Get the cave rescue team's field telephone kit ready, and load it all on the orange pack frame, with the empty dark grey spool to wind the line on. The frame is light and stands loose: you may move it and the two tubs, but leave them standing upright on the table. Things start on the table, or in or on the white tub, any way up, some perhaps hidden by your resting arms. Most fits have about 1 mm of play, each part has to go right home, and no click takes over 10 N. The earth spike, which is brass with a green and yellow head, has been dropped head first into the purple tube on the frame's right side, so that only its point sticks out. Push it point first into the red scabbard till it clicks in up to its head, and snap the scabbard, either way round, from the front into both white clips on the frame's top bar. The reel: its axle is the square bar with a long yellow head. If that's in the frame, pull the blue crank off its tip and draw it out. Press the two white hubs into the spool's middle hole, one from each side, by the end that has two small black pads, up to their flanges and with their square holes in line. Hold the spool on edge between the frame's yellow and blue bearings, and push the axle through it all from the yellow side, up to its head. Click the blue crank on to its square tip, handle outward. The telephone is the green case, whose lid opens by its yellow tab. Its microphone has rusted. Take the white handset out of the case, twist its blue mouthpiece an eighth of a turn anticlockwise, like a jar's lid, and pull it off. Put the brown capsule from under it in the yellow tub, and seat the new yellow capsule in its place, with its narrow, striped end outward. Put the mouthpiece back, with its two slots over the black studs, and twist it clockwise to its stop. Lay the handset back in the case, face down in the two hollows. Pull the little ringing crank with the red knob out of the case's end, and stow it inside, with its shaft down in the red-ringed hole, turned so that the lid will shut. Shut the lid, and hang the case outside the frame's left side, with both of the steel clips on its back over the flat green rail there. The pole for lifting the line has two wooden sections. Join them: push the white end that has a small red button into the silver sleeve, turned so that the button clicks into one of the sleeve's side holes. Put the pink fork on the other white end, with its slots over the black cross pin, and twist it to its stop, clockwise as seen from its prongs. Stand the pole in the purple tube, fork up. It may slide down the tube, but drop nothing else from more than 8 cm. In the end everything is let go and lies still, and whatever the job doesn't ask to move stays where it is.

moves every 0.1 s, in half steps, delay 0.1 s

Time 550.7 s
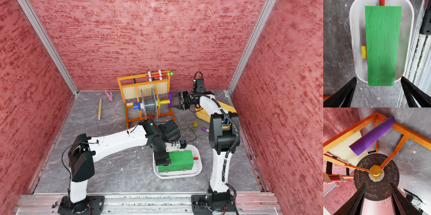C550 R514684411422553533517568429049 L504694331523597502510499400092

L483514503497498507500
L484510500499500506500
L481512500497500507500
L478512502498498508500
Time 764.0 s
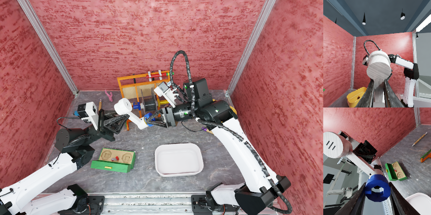C550 R487620333406534498521564573046 L473605330584449518520498402018

R499494498
R500494496
R500494496
R499494498
R500494496
R500494496
R497494495 L501498497
R494494494 L502498496
R492496491503498501490 L502496496
R490496492 L504496495501500497490
R490496495 L501494494
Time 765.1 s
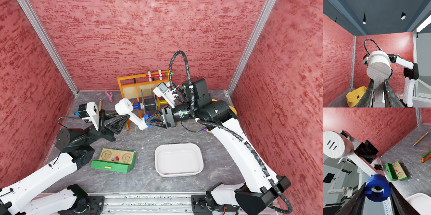C550 R487620332406534496520565574046 L473605330584449518519497402018

R491496496504500500490 L503492493
R490498495 L504492491502498496490
R488498491 L504492488
R487498489 L504492488505502497490
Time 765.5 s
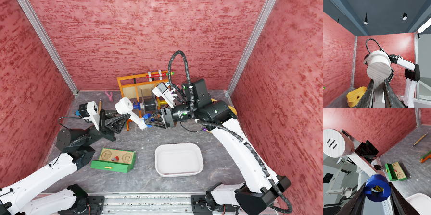C550 R486620333406534498521563574046 L473605331583449521521495402018

R487498489 L503492486506502499490
R487498489 L503492486506504499490
R487498489 L503492486506504499490
R488498488499494503490 L503492486506504499490
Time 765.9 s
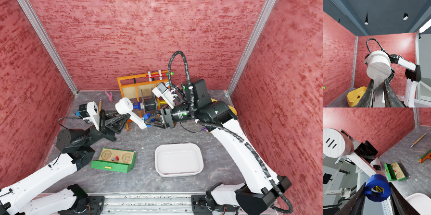C550 R486620333406535499522562575046 L473605331583449522522494403018

R488498488499494503490 L503492486506504499490
R488498488499494503490 L503492486506504499490
R488498488499494503490 L503492486506504499490
R488498488499494503490 L503492486506504499490
R488498488499494503490 L503492486506504499490
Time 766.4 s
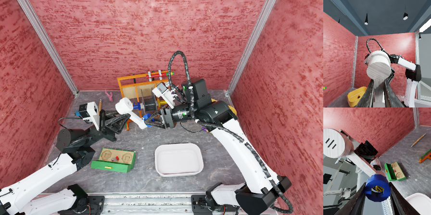C550 R486620333406535499523562575046 L473605331583449521522495403018

R488498488499494503490 L503492486505504497490
R488498488499494503490 L503492489505504497490
R488498488499494503490 L503492489505504497490
R487498489499494503490 L503494489506504499490
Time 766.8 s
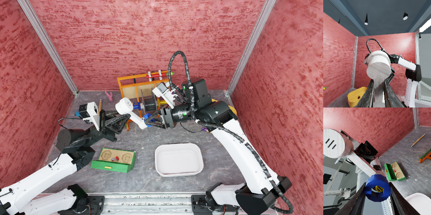C550 R486620333406535499523562575046 L473605330583448521522495403018

R487498489499494503490 L503494489506504499490
R487498489499494503490 L503494489506504499490
R487498489499494503490 L503494489503504498490
R487498489499494503490 L503492489503504498490
R487498489499492503490 L503494489503504498490
R490500495499496503490 L500492488506504499490
R493500500499498503490 L500492488506504499490
R493500500 L500492488506504499490
R493500500 L500492488506504499490
R494500501 L500492488506504499490
R494500501 L500492488506504499490
R494500501 L499494491
R495502503
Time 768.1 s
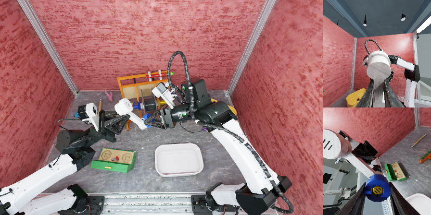C550 R486620332406535498522562575046 L473604329583447519521498402018

R495502503 L501500502
R494502501500500500490 L501500502
R494504501
R494504501 L503500505497500499490
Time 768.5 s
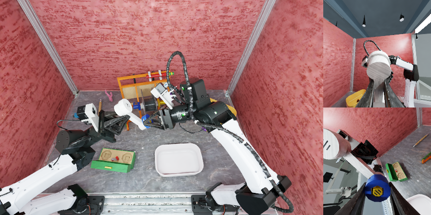C550 R485620331406534497520562575046 L473604328582446517520499402018

R494504501499502498490 L503502505
R496506505 L502502508
R497504507 L502504511494498501490
R498504508 L502504511494498501490
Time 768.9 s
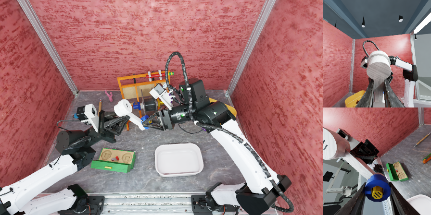C550 R484620330406534496520563576046 L474603327582445516519500402018

R498504508 L502504511494496501490
R497504507 L502504511494496501490
R498506508 L502504511494498501490
R498504508 L502504511494498501490
R497504507 L502504511494498501490
R498504508 L502504511494498501490
R498504508 L502504511494498501490
R498504508 L502504511494496501490
R498504508 L502504511494498501490
R498504508 L502504511494498501490
R497504507 L502504511494498501490
R497504507 L502504511494498501490
R497504507 L502504508
R497504507 L502502508
R498502504 L501502506
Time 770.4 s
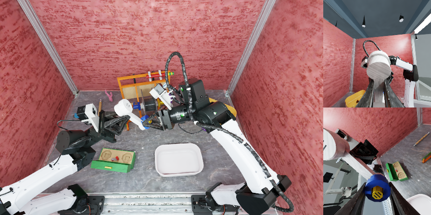C550 R484620331406535497521563575046 L474604328582446517520499402018

R498502504 L501502506
R498502504 L500502504
R498504501486508497490 L501498502500500500490
R500506500472514493490 L499496498
R497508499461520491490 L498494497502500499490
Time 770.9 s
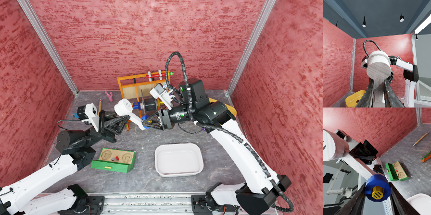C550 R484620331407535498523565573046 L474604328582446518520498402018

R496510498456524489490 L498492497503500498490
R497510499453526489490 L498492497
R496510498452528487490 L498492497
R498510497450528488490 L498492497
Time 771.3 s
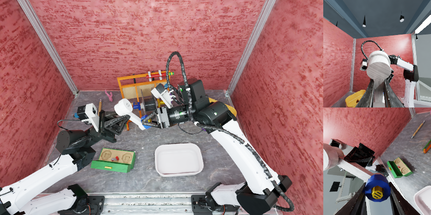C550 R484620331408539502533575557046 L474604328582446518520498402018

R497510499450528488490 L498492497
R497512499449526489490 L499494498
R497512499450526488490 L499494498
R497512499450528488490 L499494498
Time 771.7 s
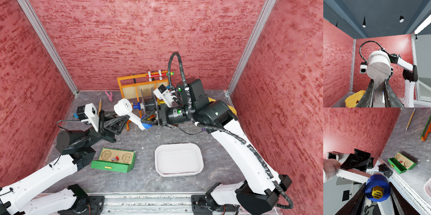C550 R484620331410544505543583535046 L473603328582445517520498402018

R497512499450528488490 L499494498
R497514499448530487490 L499496498
R497516502441532487490 L501498497507496500490
R498518504449528489490 L501500497510494501490
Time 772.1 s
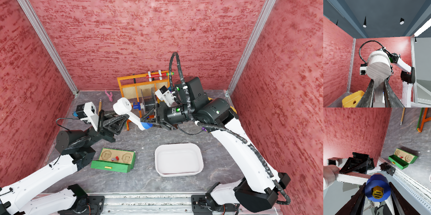C550 R484619330413548507549585519046 L473602328581444518517494402018

R499520506455524492490 L503502498514494503490
R499522506464520494490 L504502495516492507490
R497522507466516495490 L504502495518492506490
R497522507469516495490 L503502493518492506490
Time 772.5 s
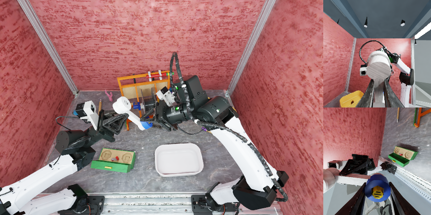C550 R484619330414550508551585511046 L473602328581444519516490402018

R497522507469514495490 L503502493518492506490
R497522507471514494490 L503502493518492506490
R497520507472514496490 L503502493518492506490
R497520507472514496490 L503502493518492506490
